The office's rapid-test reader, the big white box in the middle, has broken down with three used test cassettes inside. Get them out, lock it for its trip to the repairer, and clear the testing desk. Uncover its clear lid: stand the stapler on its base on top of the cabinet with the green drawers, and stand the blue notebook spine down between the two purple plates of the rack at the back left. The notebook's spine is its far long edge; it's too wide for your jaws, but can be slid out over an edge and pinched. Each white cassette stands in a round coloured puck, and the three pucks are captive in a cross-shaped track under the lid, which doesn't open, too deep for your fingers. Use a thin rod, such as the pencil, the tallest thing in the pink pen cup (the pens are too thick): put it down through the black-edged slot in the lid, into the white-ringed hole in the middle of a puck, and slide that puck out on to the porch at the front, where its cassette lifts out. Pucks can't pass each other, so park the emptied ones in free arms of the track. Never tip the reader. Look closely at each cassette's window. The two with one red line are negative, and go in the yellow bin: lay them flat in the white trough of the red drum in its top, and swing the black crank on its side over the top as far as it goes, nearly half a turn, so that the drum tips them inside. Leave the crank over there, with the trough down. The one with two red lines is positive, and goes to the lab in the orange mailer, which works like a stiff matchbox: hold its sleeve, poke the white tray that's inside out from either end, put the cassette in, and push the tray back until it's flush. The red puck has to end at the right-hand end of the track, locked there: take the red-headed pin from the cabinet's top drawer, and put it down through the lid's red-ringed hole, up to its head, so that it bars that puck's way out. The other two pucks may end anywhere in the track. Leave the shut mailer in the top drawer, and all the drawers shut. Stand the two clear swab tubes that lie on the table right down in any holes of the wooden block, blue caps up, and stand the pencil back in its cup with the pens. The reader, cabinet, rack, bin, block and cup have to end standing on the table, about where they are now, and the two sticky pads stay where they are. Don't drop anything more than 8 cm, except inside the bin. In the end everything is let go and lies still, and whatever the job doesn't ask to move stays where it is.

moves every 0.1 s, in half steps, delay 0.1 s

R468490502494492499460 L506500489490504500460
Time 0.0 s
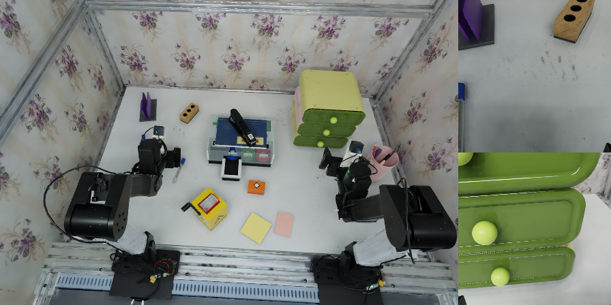C557 R594698382514521597599503485096 L439708392498550586600508497097

R436480507487484496460 L512500479480506500460
R396462513478474494478 L520494465466510503460
R377448519474472491500 L527484460460514502475
R373458516463472489500 L532488449451518502484
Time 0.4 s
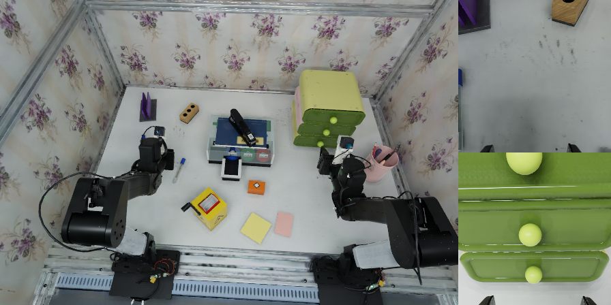C557 R582693384502525597600502497056 L439709389499559581600508495042

R373478507454472487500 L532506434443518501500
R378492500450474484500 L532518424435520503500
R379492498450472484500 L530518418435520503500
R379490498452472483500 L530510418435520503500
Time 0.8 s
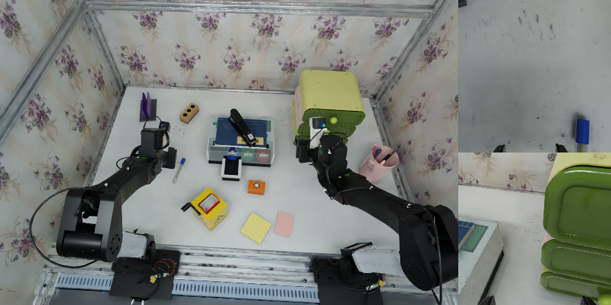C557 R557683387485539591598498518056 L443707383504576565599507487033

R379490498452472483500 L530510416437520502500
R374488495452470485500 L529510421439518502500
R370484494453468487500 L525514422443516501500
R384484491457470488500 L519512433453514501500
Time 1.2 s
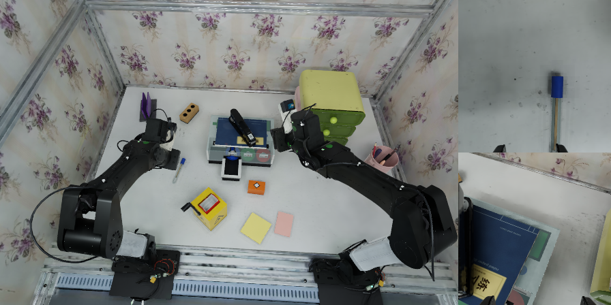C557 R535677390473557578594496535056 L447706375507590544597504478033

R397488486459472488500 L515508444461510500500
R427498482465478489500 L511504461473508499500
R445504480471484489500 L509502474484506499500
R473512479478490492500 L507500482489506498500
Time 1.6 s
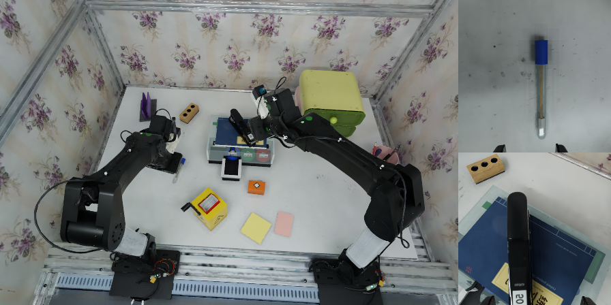C557 R518672391466569564587499548056 L449707369507596528597501474033

R488510482485494495500 L508498488493504497500
R498506488491498498500 L508496490495504497500
R497500495 L507496493496504499500
R494494499 L507496494
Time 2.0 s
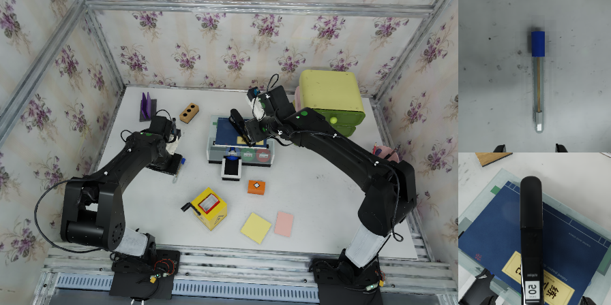C557 R516675389466574558586499551056 L449708367507596526596500473033

R494494501 L506496499
R494494501
R494496501
R496498499
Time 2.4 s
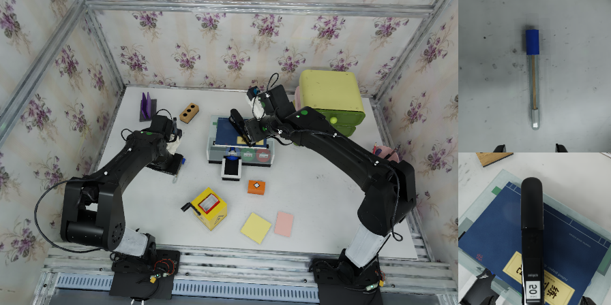C557 R516674389466574558586500551056 L450707367508596525596499472033

hold
hold
hold
hold
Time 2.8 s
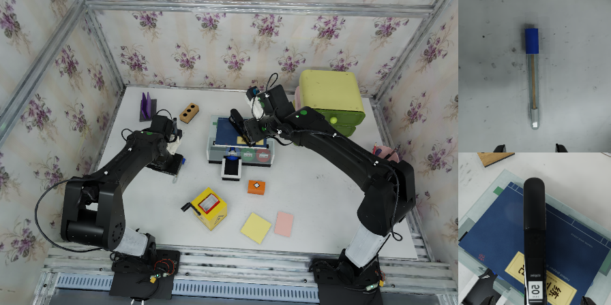C557 R516674389466574557586500551056 L450707367508597525596499472033

R490520520 L502512512488498502500
R481542538 L506526519475498507500
R480544541 L506528519475498507500
R475548548 L502534512469496510500
R470540555507498503500 L499534506466494511500
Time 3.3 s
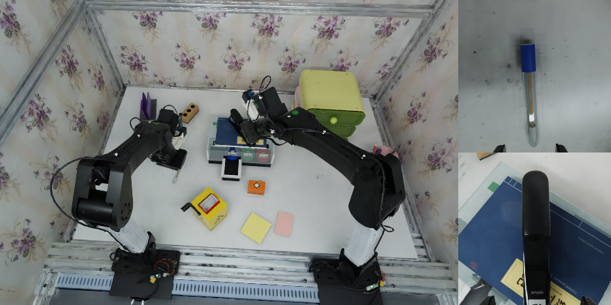C557 R513682392467577555586500551056 L452711371507599515596498471033

R471524551509498506500 L497528507469494510500
R473526550509498504500 L496530503470494512500
R477524546509498504500 L494526493470494512500
R477520548509498504500 L495524497470494512500
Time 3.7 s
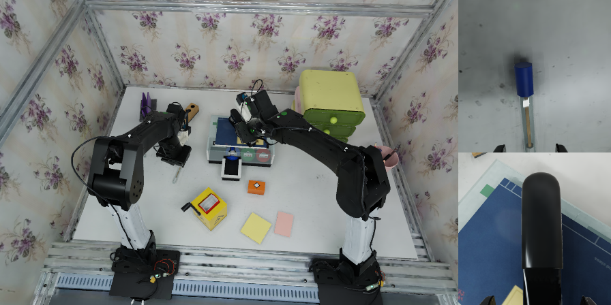C557 R509689398467577554586501551056 L454715375504600502596496471033

R482518540509498504500 L493522493474494511500
R492506530507498503500 L489522484480494510500
R498496521507498503500 L487522478486494509500
R500488518509498502500 L488524480489494508500
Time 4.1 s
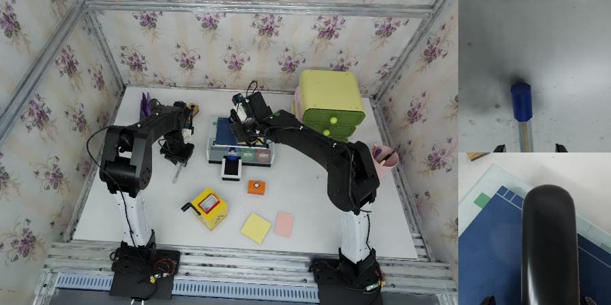C557 R506694401466577554586501552056 L454719377502600492596496472033

R501488516509500502500 L488526482491494508500
R503490514506500501500 L488526482493496507500
R505492513 L489528484493496507500
R504494511 L489530484493496507500
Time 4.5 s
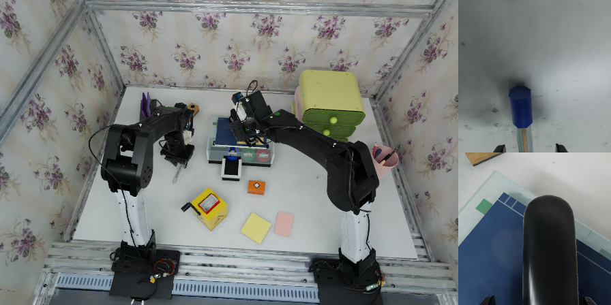C557 R506693402465576555585501552056 L454721377502600491596496473033

R504496509 L489532484495496507500
R501496504 L488528482495496507500
L488522482495496507500
L489514486495496507500
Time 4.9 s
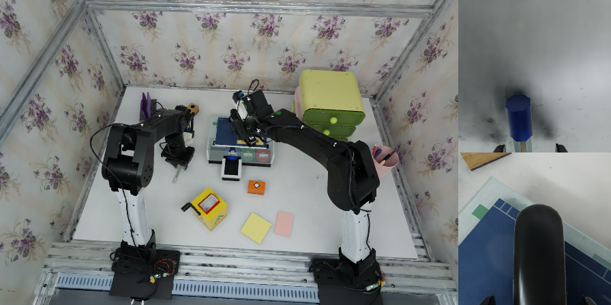C557 R506692404465575557585501552056 L454723376501600491596496472033

L489514486495496507500
L489512486493496506500
L492508489495496503500
L494504493
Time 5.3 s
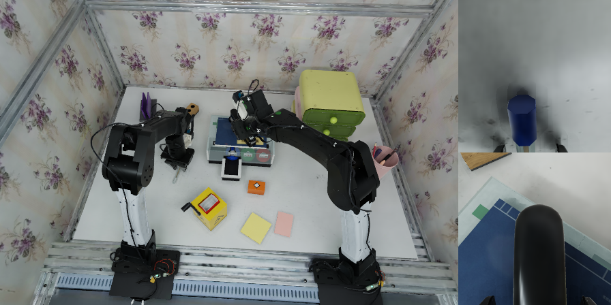C557 R506692404465575557585500552056 L453725375499599490596498474033

L495500495
L497500495
L497500495
L497500495
L497500495
L497500495
L497500495
L499500494
L499500494
L499500494
R500500500500500500460 L499500494498502500468
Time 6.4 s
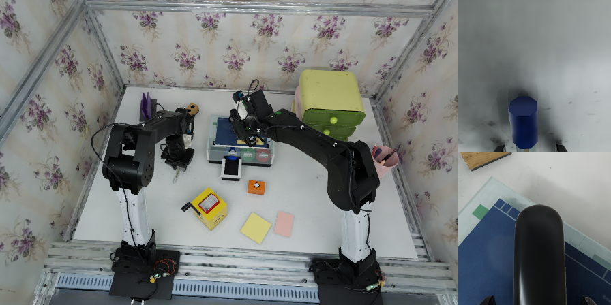C557 R506692404465575557585500552056 L453725375499599490597498475033

R500500500500500500460 L499500494498502500468
R500500500500500500464 L502500498500502500487
R500500500500500500477 L502500500500500500491
R500500500500500500477 L502500500500500500491
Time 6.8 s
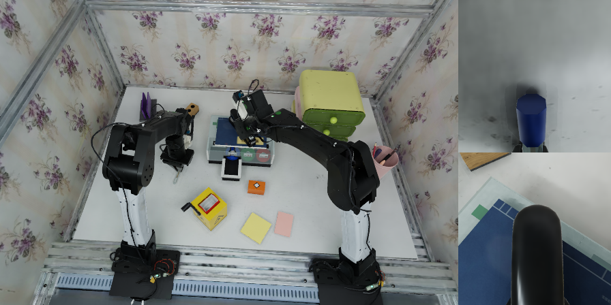C557 R506692404465575557585500552024 L453725375498599489597499474010

R500500500500500500477 L500500500500500500491
R506474501 L498474509504500497491
R511446502 L497448515507498496491
R539418511500508500490 L497436544524498495491
R566396521505514503490 L498424580543496491491
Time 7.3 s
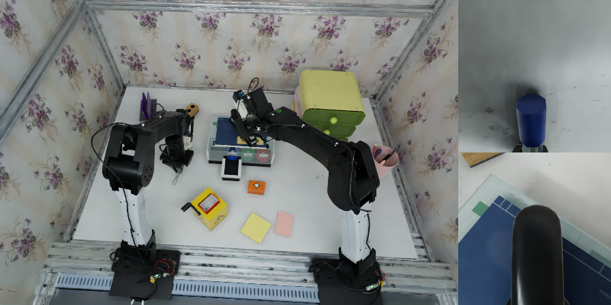C557 R507690403466576555585500552024 L453724373498599486597499474010

R598388529505522503490 L496424609561496488491
R616384528505524503490 L495426627571496486491
R621366523507526503490 L495432636574496485491
R616352519511524504490 L497436635574498485491
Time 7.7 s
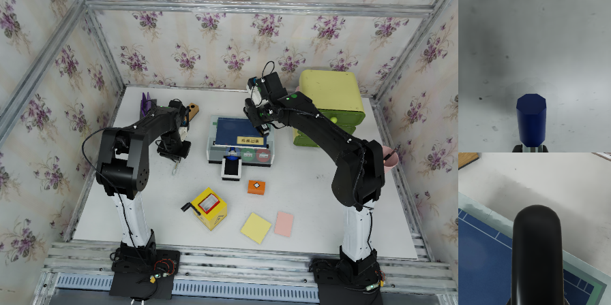C557 R521682409473579556590501543024 L451718383501600504597500478010

R618356517513524504490 L497438635575498487491
R623368514513524504490 L498430639579498486491
R629394513509524502490 L500422643581498486491
R629412513508524500490 L499412647584498483491
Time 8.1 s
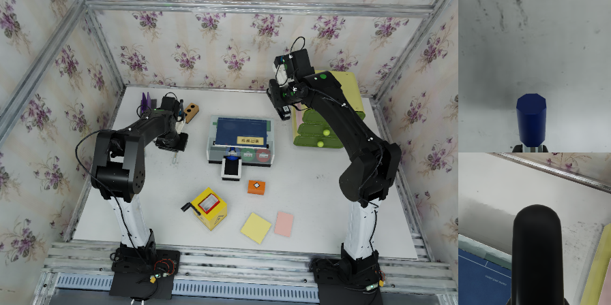C557 R539667415480577561596501529024 L449717395504596527598501481010

R617428511508520500490 L500406649586500483491
R605446514506518501490 L500400649587500485491
R597462515506516501490 L501394649587500485491
R594470520506514501490 L501392647587500486491
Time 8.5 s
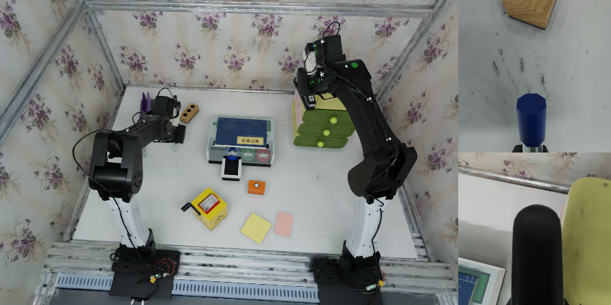C557 R560658419489576564599501516024 L448713410508585552599500484010

R595484526504514499490 L501402635581500486491
R595488528504514499490 L498416621573500487491
R578502525506510499490 L500424600563500489491
R561512520506508499490 L499422586555500491491
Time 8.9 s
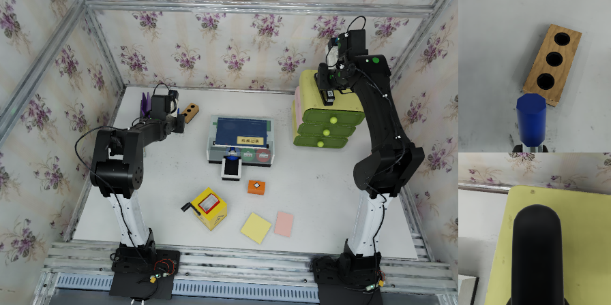C557 R576658422496576565600500506024 L448708424511568573599500485010

R531518514506502501490 L501424565545500491491
R511514512510500500490 L500428551537502492491
R500500508510498500490 L500434541531502494491
L501440536527502494491
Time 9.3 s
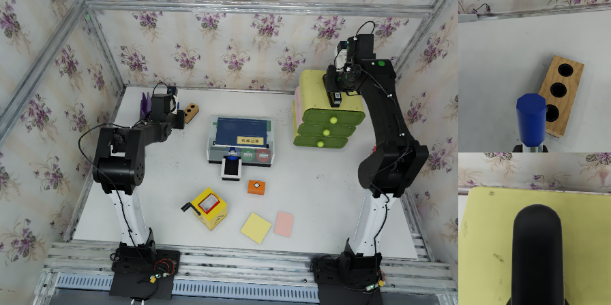C557 R583662425498576565600500502024 L447706429511559580599500486010

L500444533525502495491
L502446532525502495491
L502450528524502495491
R499498496 L501456524520500498491
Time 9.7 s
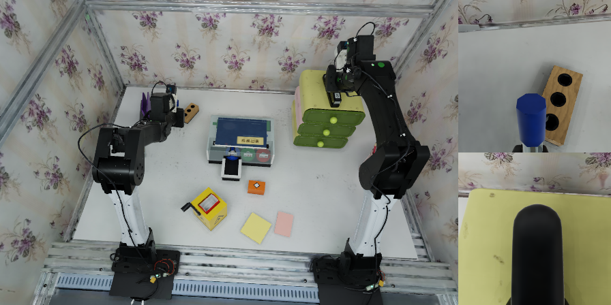C557 R583662425498575566600500502024 L448704431513556582599499485010

R499500496 L502466518514500499491
R499500496 L501476514510500500491
R499500496 L500482508
L501488506
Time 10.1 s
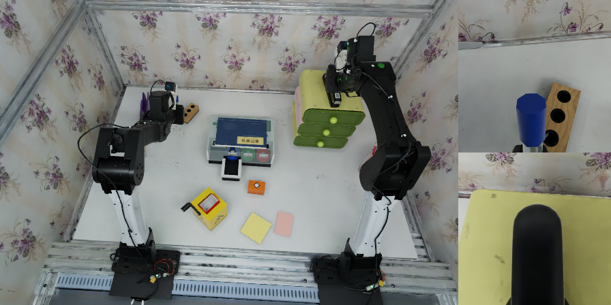C557 R583662425498574567600500503024 L448700433513550585599499485010

L500494502
hold
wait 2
R501500496498500500523
R501500496498500500523
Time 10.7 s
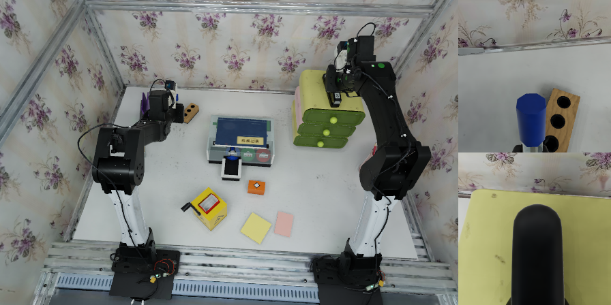C557 R583662425498574567600500503025 L448699433513549586599499485010

R502500498500500500520
hold
hold
R498492502
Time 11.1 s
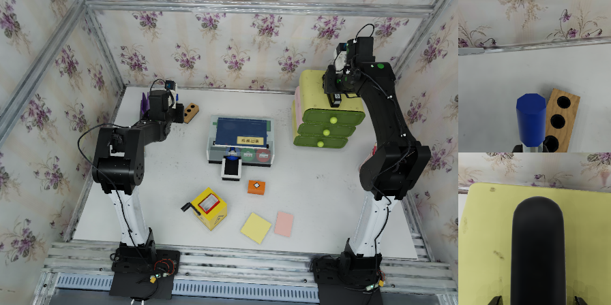C557 R583663424498575566600500503046 L448699433513549586599499485010

R499466484 L516490517512502498491
R501444465 L533482534526502497491
R493428444502498502500 L547476552538502494491
R485418434 L553476559544502493491
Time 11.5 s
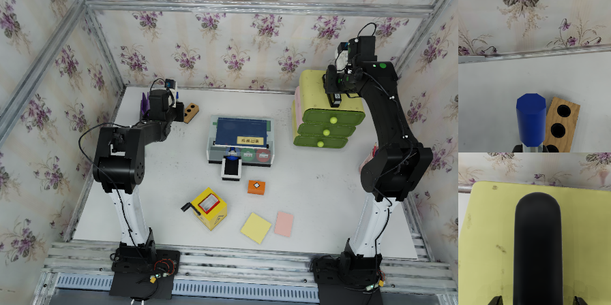C557 R583660422498575566600500503046 L449697436514544589599500485010

R462442434498494500500 L553470561547502492491
R443476438494492499500 L549458561551500492491
R427512443489490498500 L535468552547498490491
R424540448485492499500 L528486539539496492491
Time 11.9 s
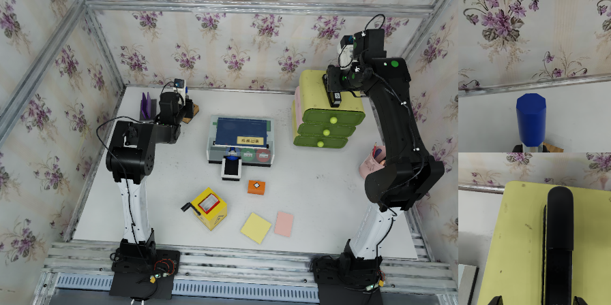C557 R576649412494574567600500508046 L457697445518526595598500482010

R418552447485492497500 L517502521525496495491
R412548446487494496500 L510510510516496497491
R406550450489492498500 L505510505512498498491
R405552456494492499500 L505512503510498498491
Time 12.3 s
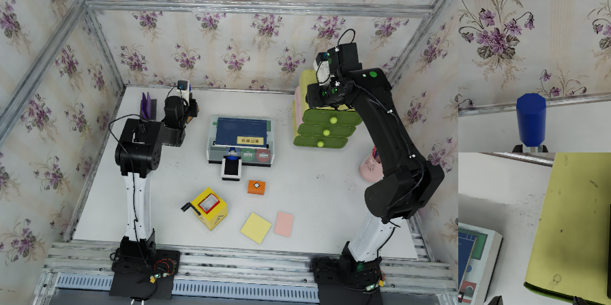C557 R561657401489580559598500518046 L459698448517515597598500482010

R417568474494492499500 L504514501505498497491
R424580489493492497500 L506514499
R433598512495492497500 L506508499
R436616525495492497500 L506508499
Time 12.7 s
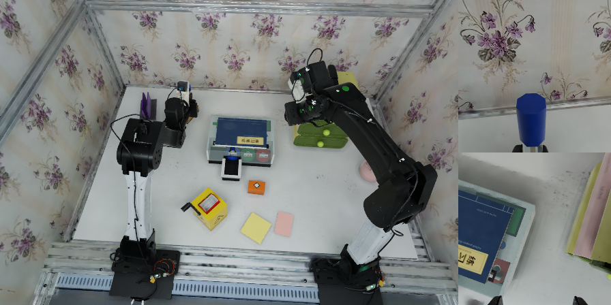C557 R546668393484584552596500528046 L459698449517512598599500483010

R446624535493492497500 L506510499
R451628542493492497500 L506510499
R461602539496492499500 L506510499
R468578531498492500500 L504510497
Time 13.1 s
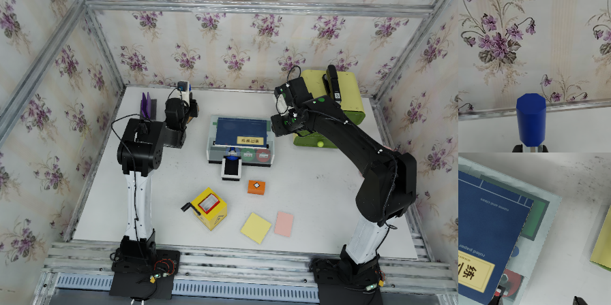C557 R539685395484587547594500533046 L459698449517511598599499483010

R474548524 L502506498
R481534516
R486530511 L500504498
R489532506 L500504498
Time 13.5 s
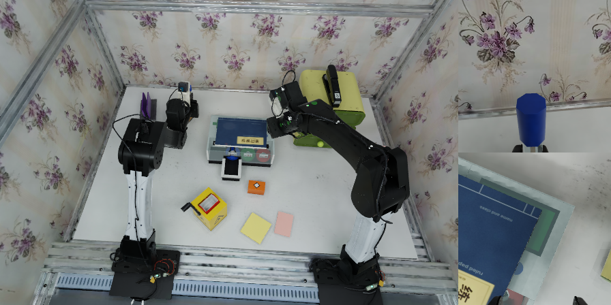C557 R537689398482586548594501535046 L460698449516511598599499484010

R491534504 L500506498
R493534504493500497500 L500506498
R495532503493500497500 L500506498
R498520500 L500506498
